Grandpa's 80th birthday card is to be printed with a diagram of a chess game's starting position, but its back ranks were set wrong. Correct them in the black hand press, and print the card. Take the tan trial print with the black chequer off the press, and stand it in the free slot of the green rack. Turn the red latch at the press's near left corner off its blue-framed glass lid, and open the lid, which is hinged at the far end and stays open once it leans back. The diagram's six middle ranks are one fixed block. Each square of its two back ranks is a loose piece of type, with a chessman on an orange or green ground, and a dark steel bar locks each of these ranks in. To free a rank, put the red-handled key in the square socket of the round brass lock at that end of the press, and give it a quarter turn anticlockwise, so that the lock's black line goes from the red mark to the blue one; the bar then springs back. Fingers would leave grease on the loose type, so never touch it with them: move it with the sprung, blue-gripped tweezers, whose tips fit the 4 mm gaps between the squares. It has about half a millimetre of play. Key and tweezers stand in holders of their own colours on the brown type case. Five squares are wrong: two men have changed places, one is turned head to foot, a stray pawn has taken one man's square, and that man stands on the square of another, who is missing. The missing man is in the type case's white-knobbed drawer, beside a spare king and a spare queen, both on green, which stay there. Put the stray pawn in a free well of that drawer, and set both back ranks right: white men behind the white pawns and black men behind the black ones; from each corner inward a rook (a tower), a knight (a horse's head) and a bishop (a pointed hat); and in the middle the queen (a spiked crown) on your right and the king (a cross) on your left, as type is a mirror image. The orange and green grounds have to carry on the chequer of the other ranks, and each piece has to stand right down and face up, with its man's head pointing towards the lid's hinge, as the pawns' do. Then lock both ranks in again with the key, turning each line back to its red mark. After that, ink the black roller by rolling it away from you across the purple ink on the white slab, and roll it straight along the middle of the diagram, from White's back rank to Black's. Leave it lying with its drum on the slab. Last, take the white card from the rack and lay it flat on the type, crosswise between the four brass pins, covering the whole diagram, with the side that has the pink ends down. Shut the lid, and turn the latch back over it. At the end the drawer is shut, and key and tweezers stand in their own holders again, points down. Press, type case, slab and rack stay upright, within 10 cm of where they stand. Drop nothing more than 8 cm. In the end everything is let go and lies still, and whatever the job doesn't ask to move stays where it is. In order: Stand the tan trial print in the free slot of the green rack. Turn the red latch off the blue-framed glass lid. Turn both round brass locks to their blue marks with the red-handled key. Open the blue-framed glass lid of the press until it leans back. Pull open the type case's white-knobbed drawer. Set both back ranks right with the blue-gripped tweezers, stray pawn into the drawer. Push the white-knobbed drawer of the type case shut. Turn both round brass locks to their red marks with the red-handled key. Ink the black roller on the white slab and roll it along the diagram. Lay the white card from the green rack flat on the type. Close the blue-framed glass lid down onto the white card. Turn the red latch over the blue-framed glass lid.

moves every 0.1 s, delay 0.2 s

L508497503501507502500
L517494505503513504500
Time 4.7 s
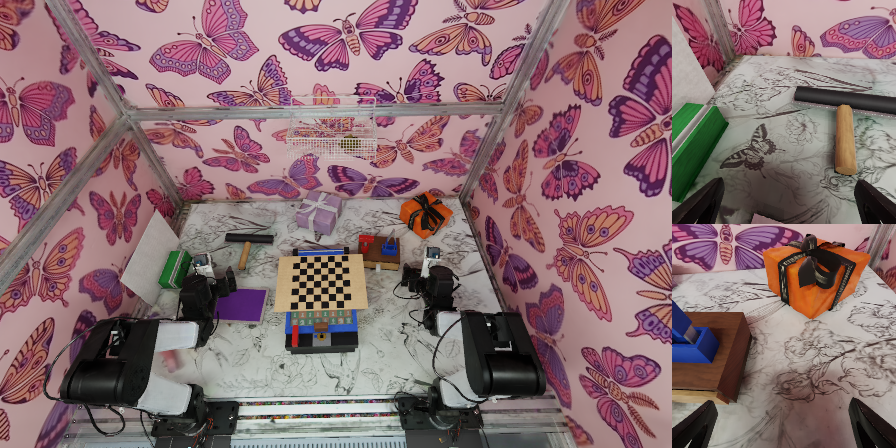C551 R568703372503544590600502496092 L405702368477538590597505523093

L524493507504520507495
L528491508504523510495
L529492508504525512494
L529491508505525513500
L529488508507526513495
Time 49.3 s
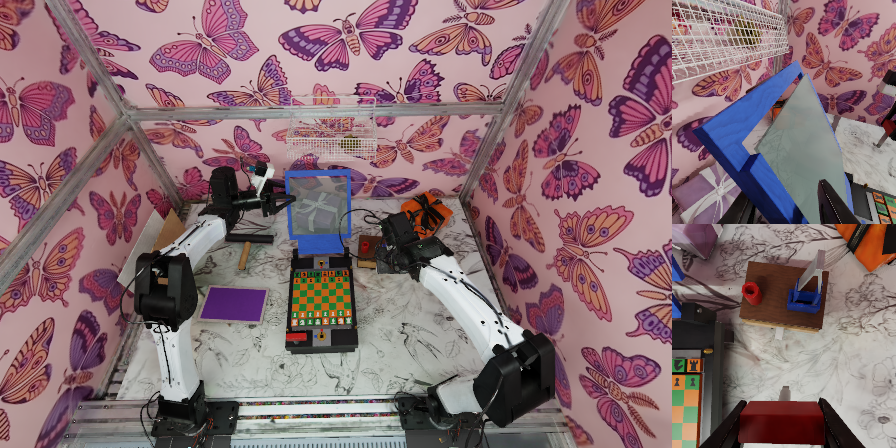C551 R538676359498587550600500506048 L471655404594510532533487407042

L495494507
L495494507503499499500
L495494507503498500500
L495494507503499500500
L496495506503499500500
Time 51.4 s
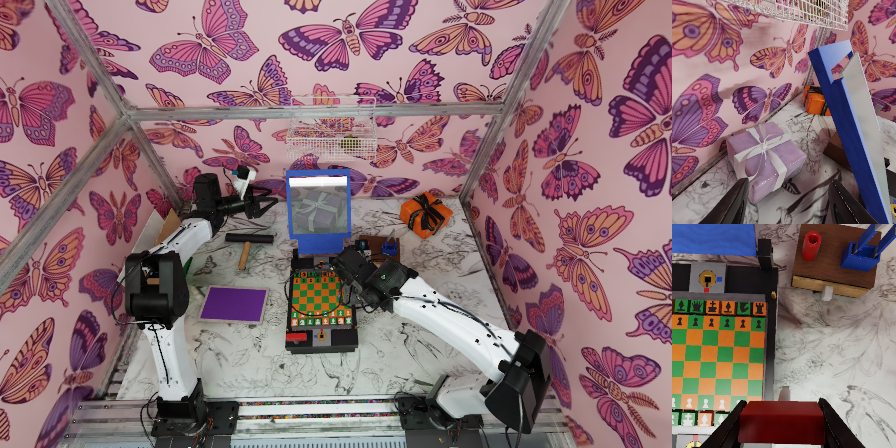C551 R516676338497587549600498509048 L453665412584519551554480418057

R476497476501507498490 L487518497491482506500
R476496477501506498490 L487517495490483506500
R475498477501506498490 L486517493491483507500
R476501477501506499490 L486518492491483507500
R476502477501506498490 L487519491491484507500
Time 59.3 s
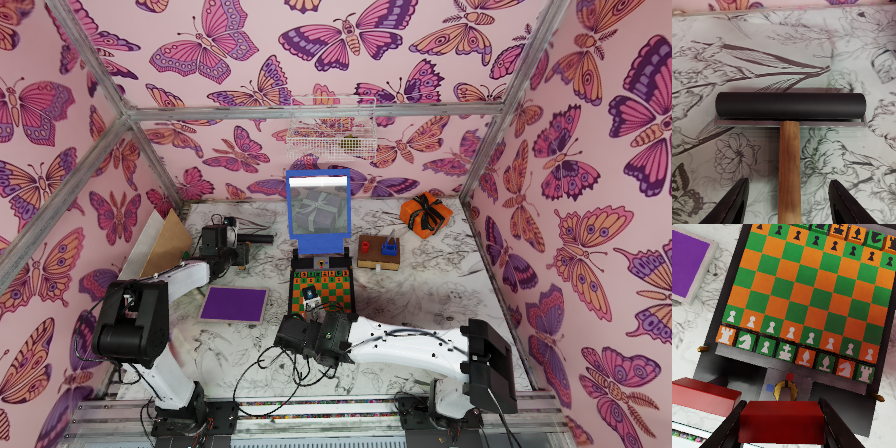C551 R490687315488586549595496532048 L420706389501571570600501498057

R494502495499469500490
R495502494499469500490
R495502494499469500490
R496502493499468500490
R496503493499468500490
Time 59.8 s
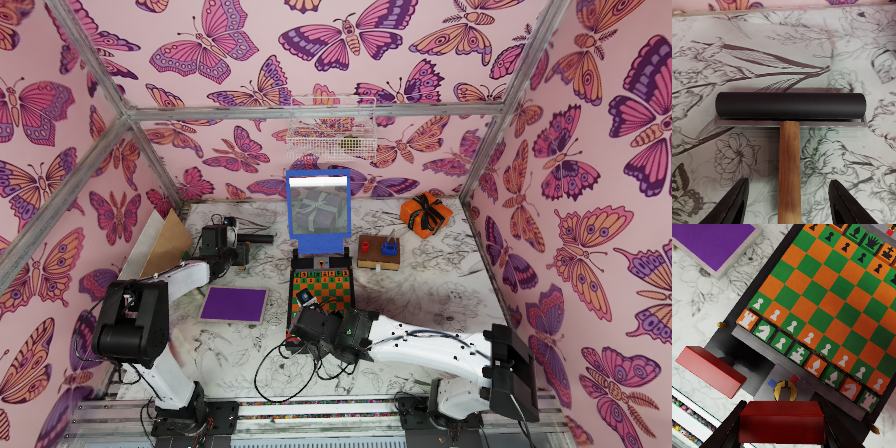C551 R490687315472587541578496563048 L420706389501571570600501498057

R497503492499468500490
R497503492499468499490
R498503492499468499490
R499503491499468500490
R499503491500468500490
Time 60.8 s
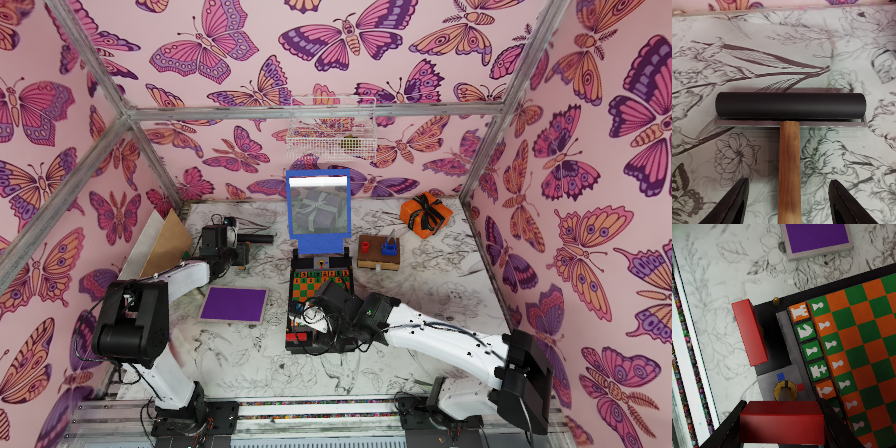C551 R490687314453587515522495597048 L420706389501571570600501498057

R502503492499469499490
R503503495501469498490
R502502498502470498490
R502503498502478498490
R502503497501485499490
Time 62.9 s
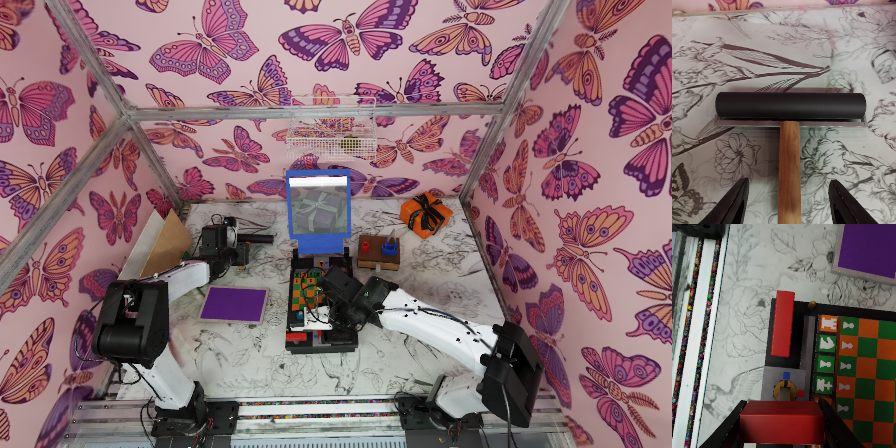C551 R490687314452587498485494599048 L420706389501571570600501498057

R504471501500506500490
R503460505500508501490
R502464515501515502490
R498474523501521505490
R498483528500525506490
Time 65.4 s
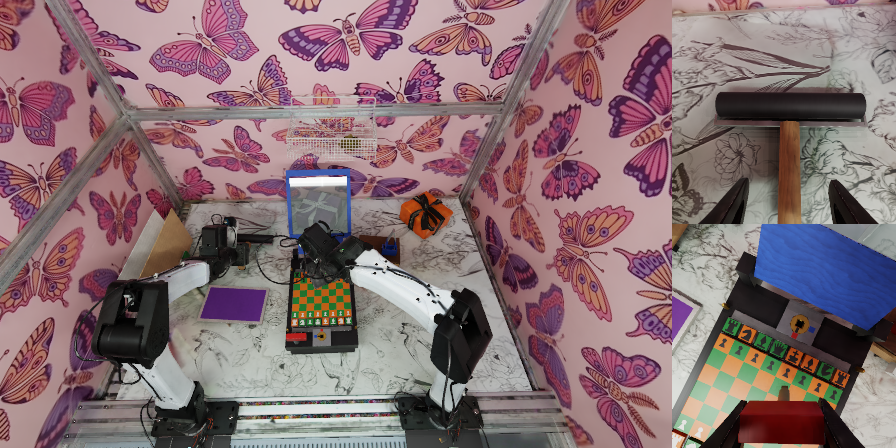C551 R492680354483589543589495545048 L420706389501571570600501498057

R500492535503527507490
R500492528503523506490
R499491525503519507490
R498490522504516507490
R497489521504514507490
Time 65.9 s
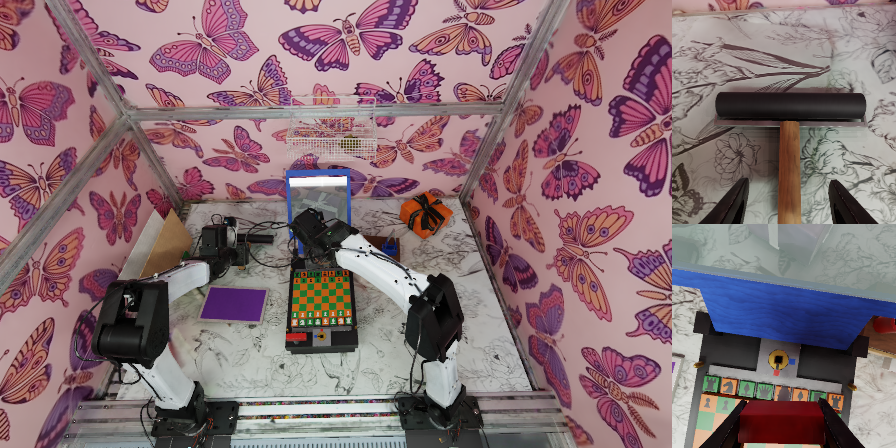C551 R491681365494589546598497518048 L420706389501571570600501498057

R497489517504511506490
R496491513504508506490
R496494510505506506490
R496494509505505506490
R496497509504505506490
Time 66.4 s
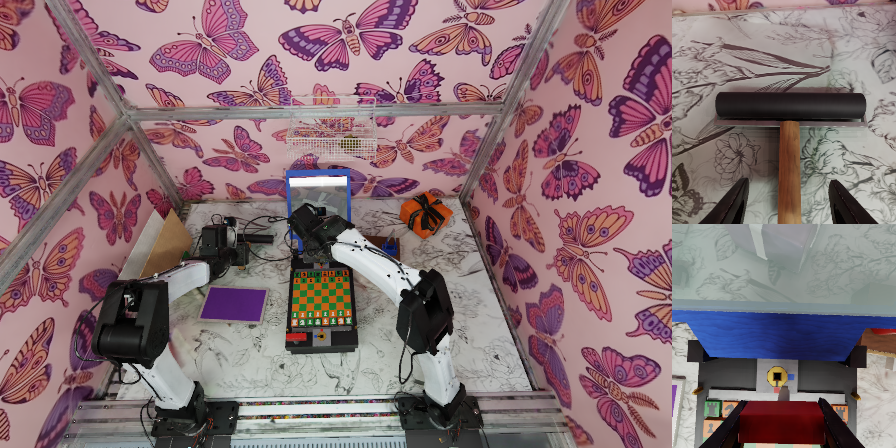C551 R491681369497588547600499508048 L420706389501571570600501498057

R497498508504505505490
R497497508504504505490
R497496507504504505490
R497493508504504505490
R496492508504504505490
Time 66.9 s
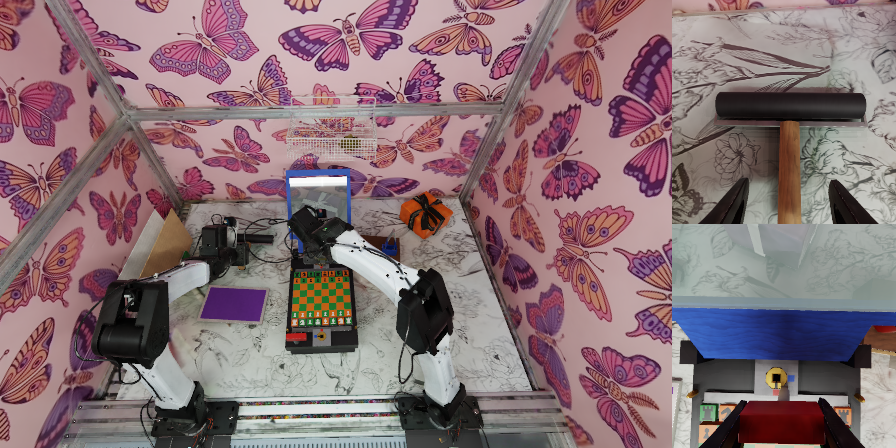C551 R491684369497589546600499508047 L420706389501571570600501498057

R497492508504504505490
R497492508504504505490
R497493507504504505490
R498494505503503503490
R499495503502502502490
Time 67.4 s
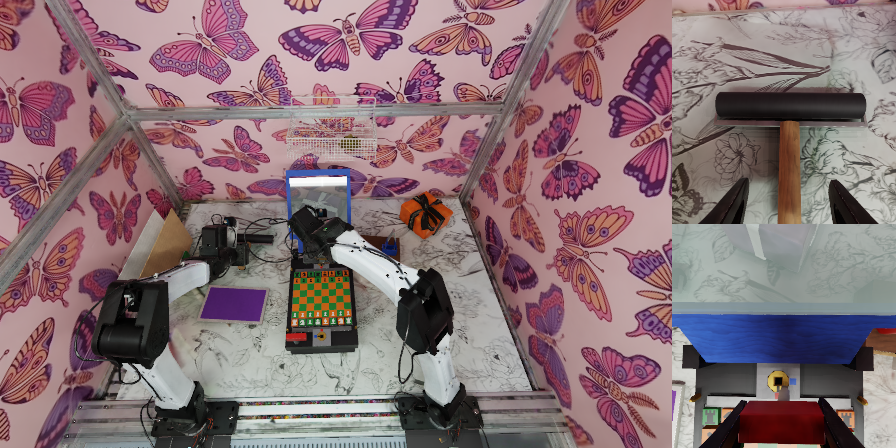C551 R491683370496588548600501506047 L420706389501571570600501498057

R500495501
R500496500
R500496500
R500496500
R500496500
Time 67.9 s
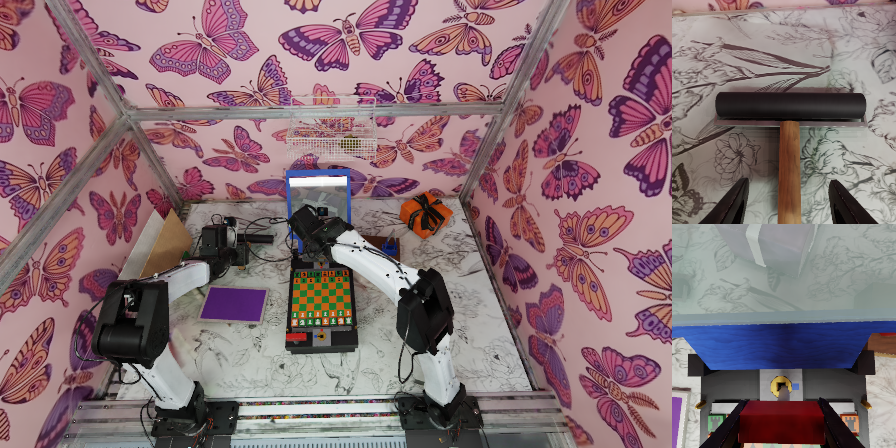C551 R490683371496587549600503503047 L420706389501571570600501498057

R500497500
R500497500
R500497500
R500497500
R500497500
R500497500
R500497500
R500497500
R500497500
R500497500
R500497500
R500498500
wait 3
R498500500
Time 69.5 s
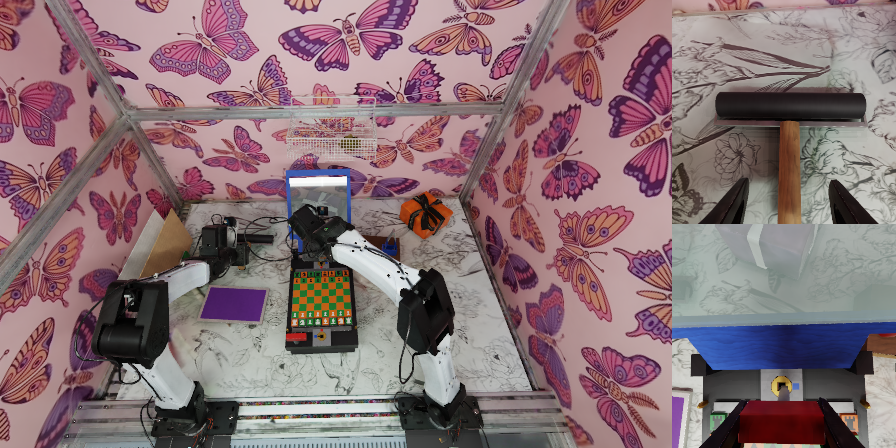C551 R490682371495587550600503503047 L420706389501571570600501498057

R497501500500499500490
R497501499
R498504499
R498504499
R498504499
R498504499
R498504499
R499504499
R499504499
R499504500
R499504500
R500504500
R500504500
R500504500
R499503500
R499503500
R500503500
R500503500
R500503500
R500503500
R500503500
R499503500
R500503500
R500503500
R500502500
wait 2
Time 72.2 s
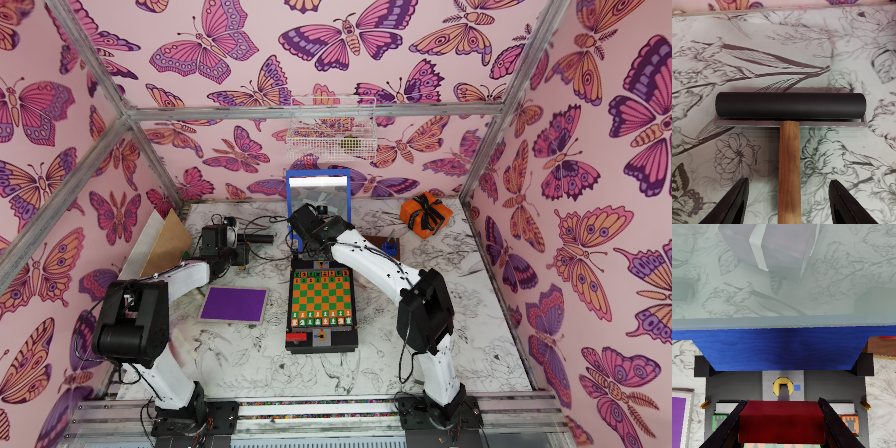C551 R490682372495586550600504504047 L420706389501571570600501498057

hold
R499502499
R498504499
R498505499499500499490
R499506499
R498506499
R498504499
R498503500
R498505500
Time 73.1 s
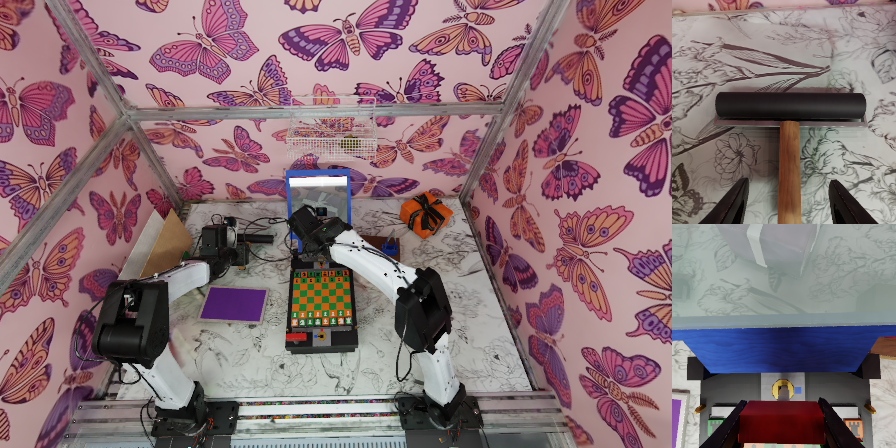C551 R490684372496587549600503504047 L420706389501571570600501498057

R499507499
R499509499
R500500500
hold
hold
hold
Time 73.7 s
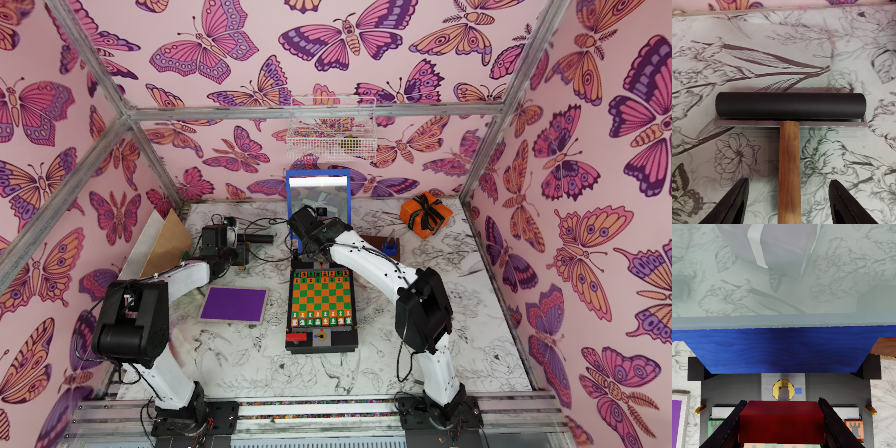C551 R490684372496587550600503504047 L420706389501571570600501498057

R500499499
R500497498
R499495498
R499494498500499501490
R499493498
R499493498
R500493498
R500493498
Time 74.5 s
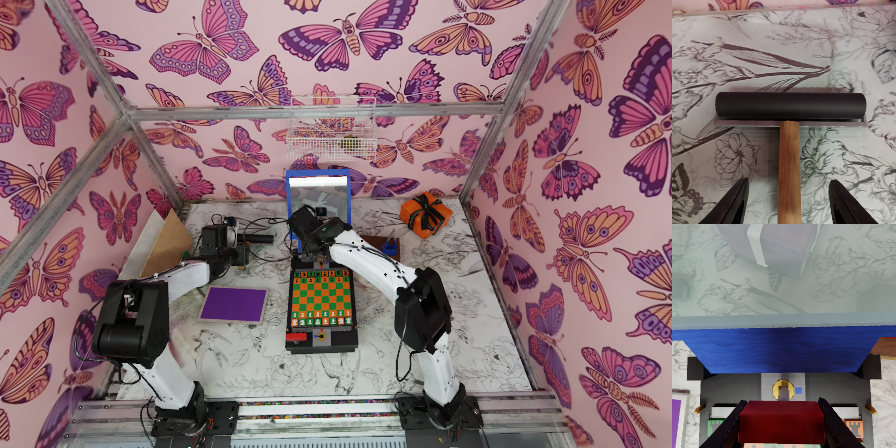C551 R490684372496587549600502504047 L420706389501571570600501498057

R500494498
R500494498
R500494498
R500494498
R500494499
R500494499
R501494499
R501494499
R501495499
R501497499
hold
R500502500
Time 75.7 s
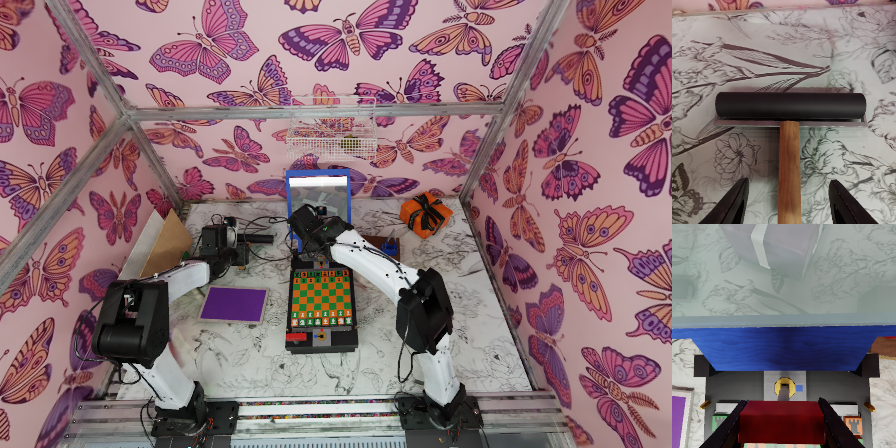C551 R489682371494587550600504504047 L420706389501571570600501498057

R500502500
R500502500
R500502500
R500502500
R500502500
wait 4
R501502500
R501503500500501499490
R501503500
R501503500
R501503500
R501503500
R501503500
R501503500
R501502500
hold
hold
hold
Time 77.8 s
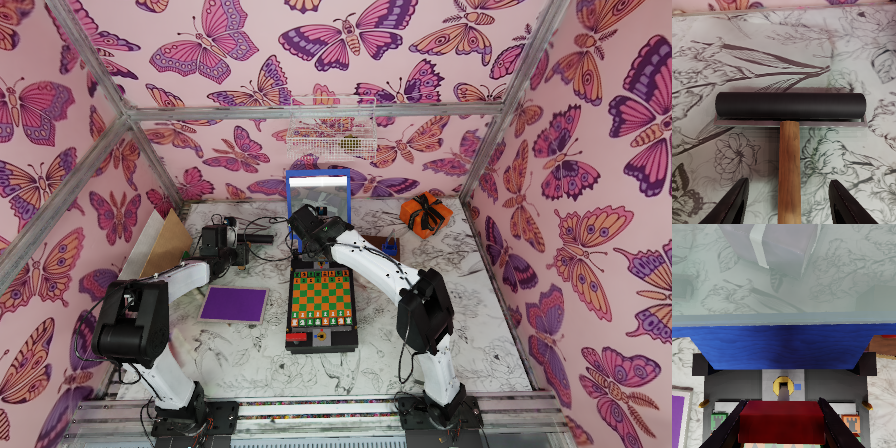C551 R490682371495587550600503504047 L420706389501571570600501498057

R499502500
R499502499
R498504499499500500490
R499505500
R499506501
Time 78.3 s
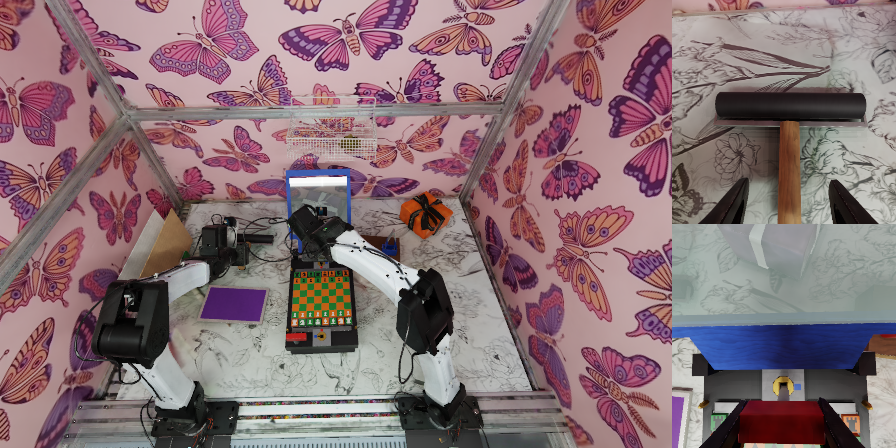C551 R490682371495587550600503504047 L420706389501571570600501498057

R499507501499499499490
R498508502
R497508503
R498510502
R498511502
R498509502
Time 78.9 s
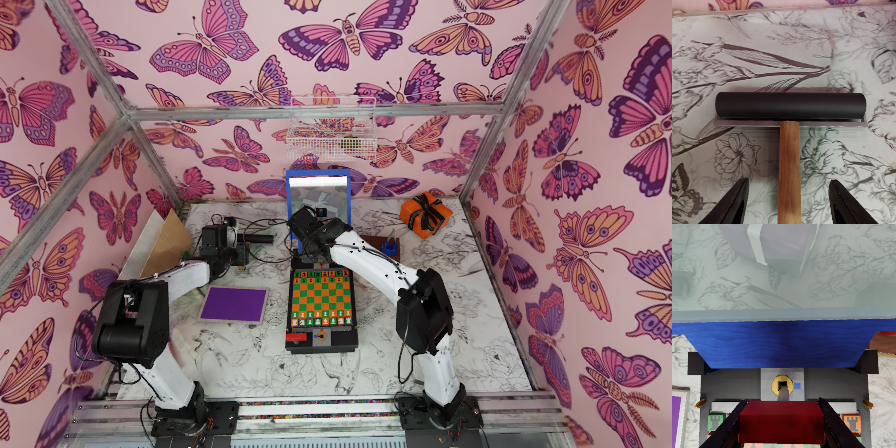C551 R490684371496587549600502504047 L420706389501571570600501498057

R499507501
R500505501
R500504501
R500504501
R500503501
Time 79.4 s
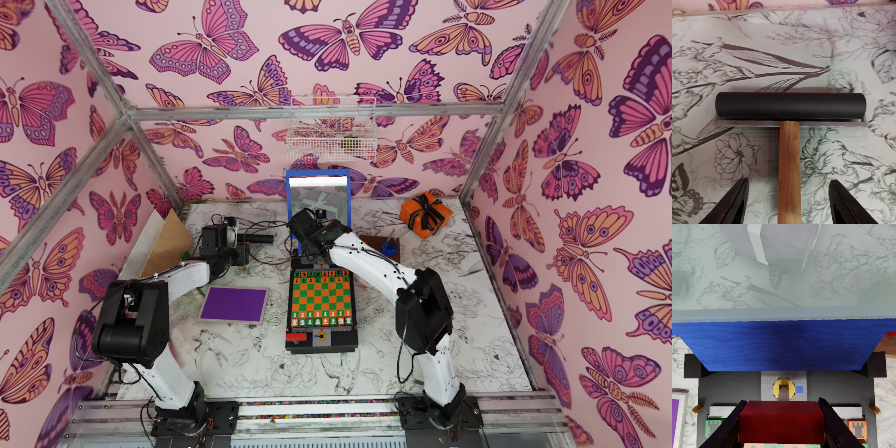C551 R489685371496587550600503504047 L420706389501571570600501498057

R500503500
hold
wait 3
R497500501499496502490
R494500501500492503490
R493501500500485503490
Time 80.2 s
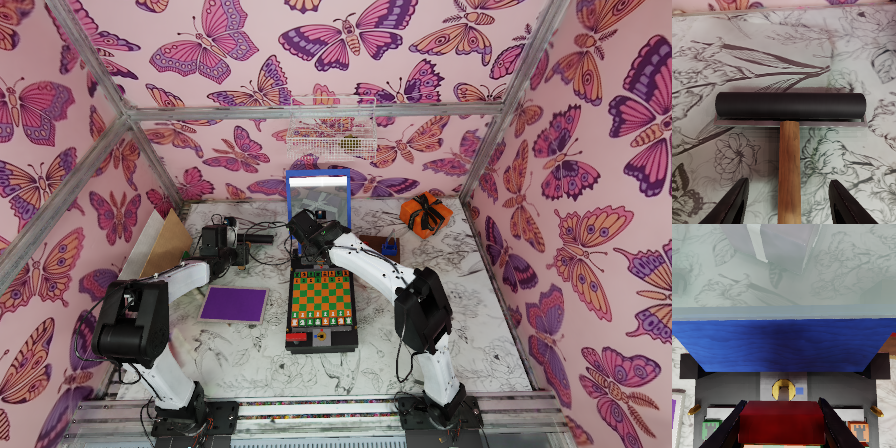C551 R489686371496587549600502505047 L420706389501571570600501498057

R493501499500479503490
R494501499499475503490
R494501498499473503490
R493501498499472502490
R494501497499471502490
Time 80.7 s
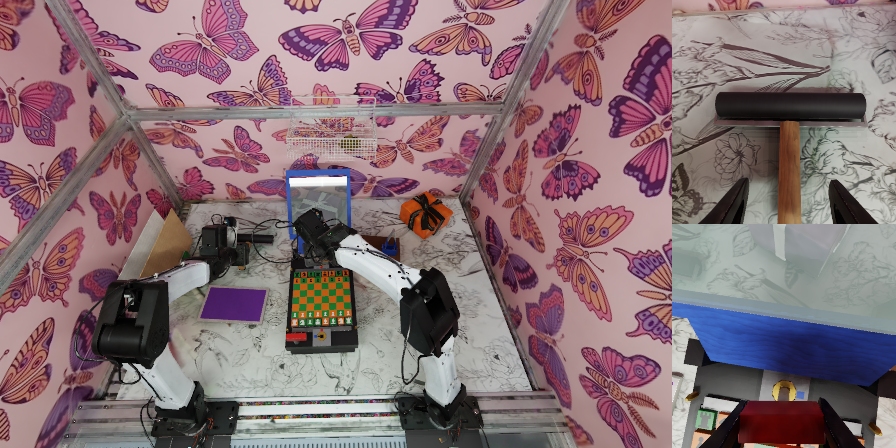C551 R489687371487587548597502524047 L420706389501571570600501498057

R494501496499471501490
R494502496499470501490
R495502495499471501490
R495502494499470502490
R496503494498471502490
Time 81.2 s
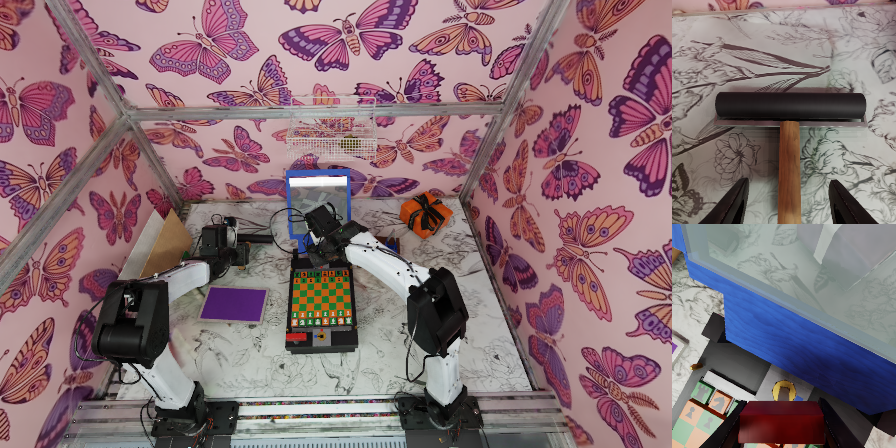C551 R489687371473587541584501553047 L420706389501571570600501498057

R496502493498471501490
R496503493498471501490
R497503493498471500490
R497503492497470500490
R498503491497470500490
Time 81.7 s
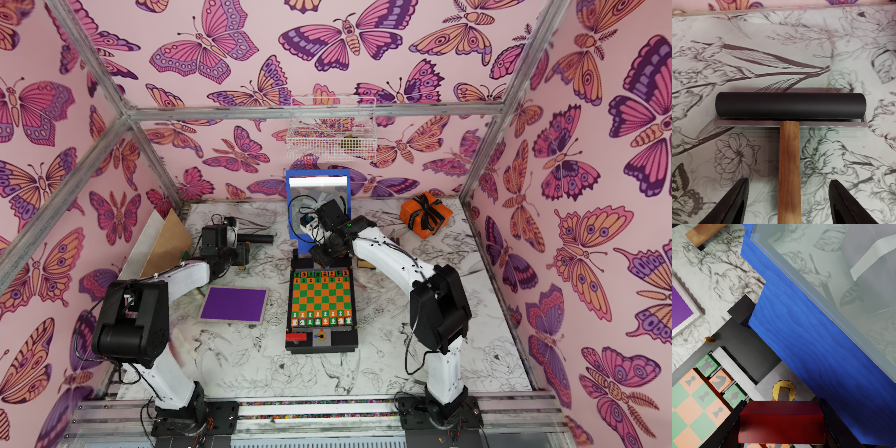C551 R488687371462587531565501576047 L420706389501571570600501498057

R498503491497471500490
R499503490497471500490
R499503490497471500490
R500503489496471499490
R501503489496471499490
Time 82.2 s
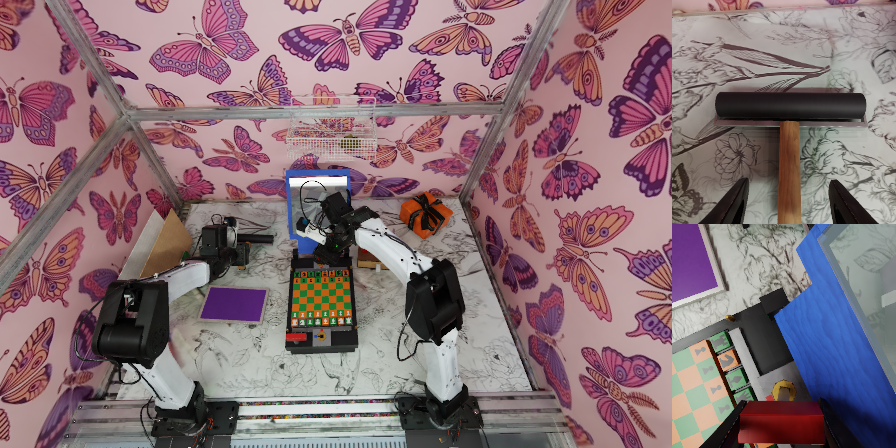C551 R488687371454588515534501594047 L420706389501571570600501498057

R501503488496471499490
R502503487495471500490
R503504487495472500490
R502503490496475500490
R501503493498478501490
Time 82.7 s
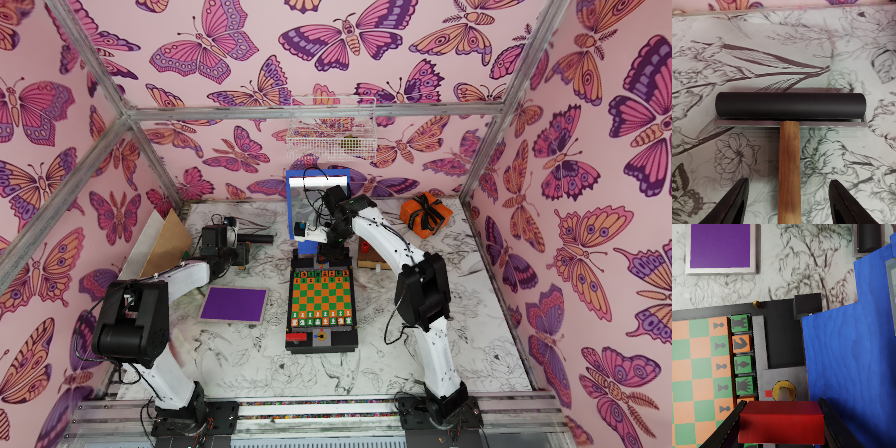C551 R487687371453588499501501600047 L420706389501571570600501498057

R500502496500481501490
R499502497500484501490
R499502498500489501490
R500502498499494501490
R499502498499496502490
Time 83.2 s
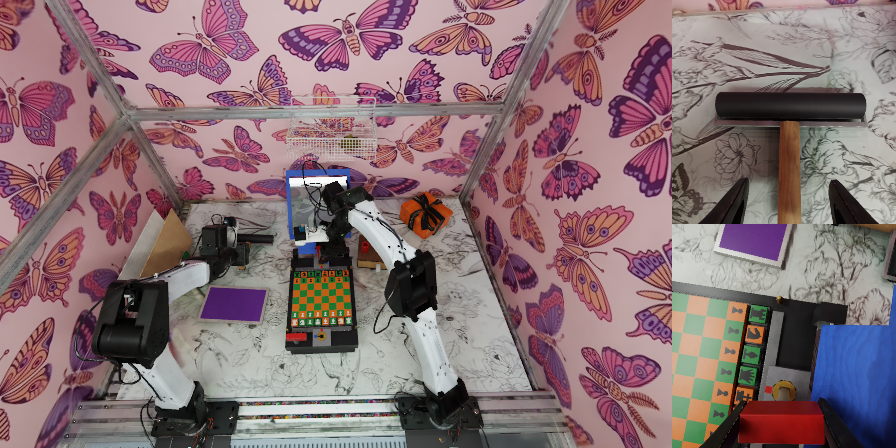C551 R487687371455588489478501597047 L420706389501571570600501498057

R499502499499497501490
R499502499
R499502499
R499502499
R499502500
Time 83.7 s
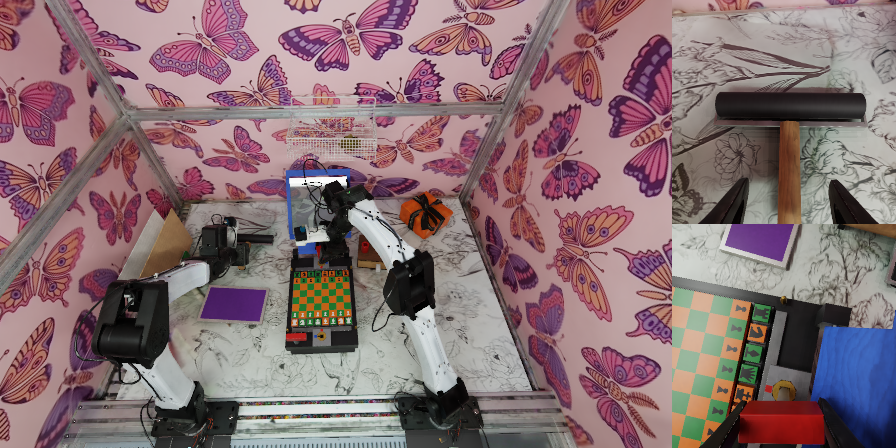C551 R487687371454588487474501597047 L420706389501571570600501498057

hold
hold
hold
hold
hold
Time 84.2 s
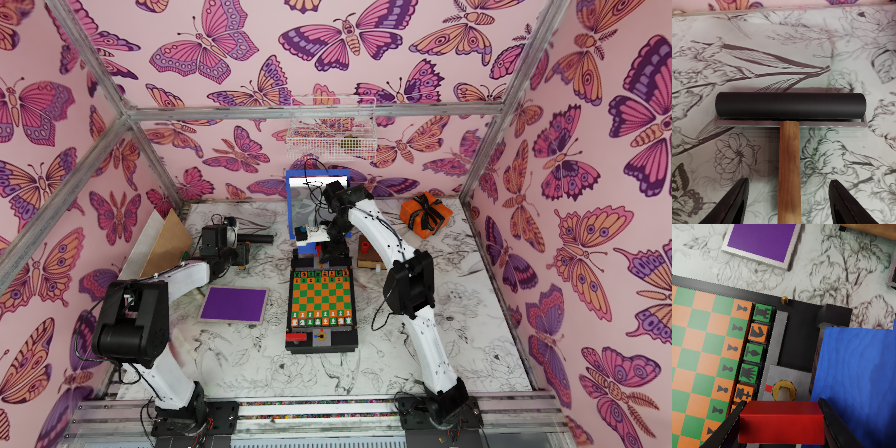C551 R487687371454588486473501596047 L420706389501571570600501498057

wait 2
R500502500
hold
R499500503501506501490
R498498506503511501490
R499498504501514501490
R500498502500516499490
R501494499499512499490
R502490497499509498490
R502487496499506498490
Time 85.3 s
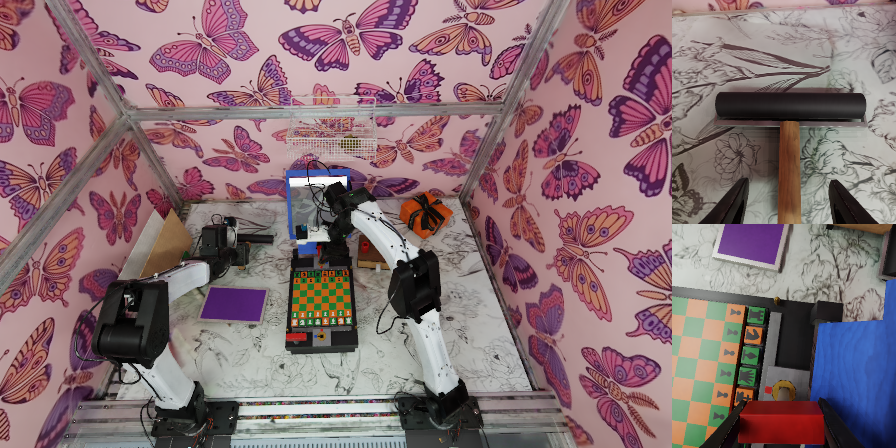C551 R488687371452587490481501598047 L420706389501571570600501498057

R503483495499504497490
R504469497502506499490
R505456499503508501490
R511454497505516502490
R517455495506522504490
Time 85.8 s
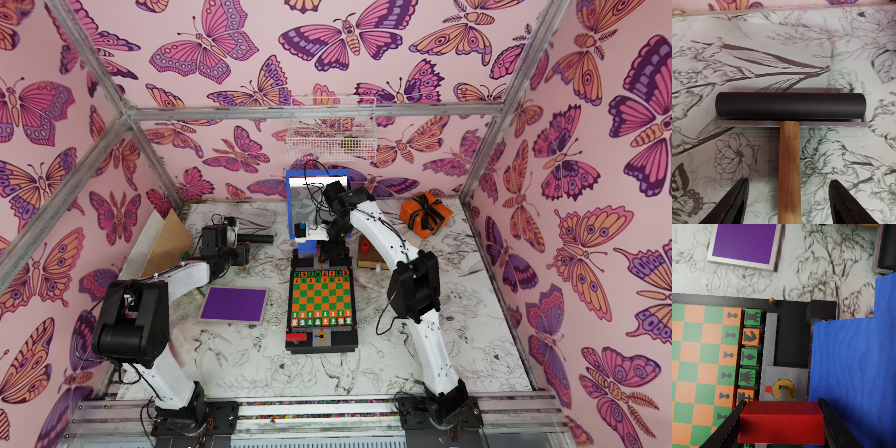C551 R487685371453588492487502599047 L420706389501571570600501498057

R523461489504526504490
R523457491506528505490
R520459501508530506490
R519466505507531506490
R517473507506532506490
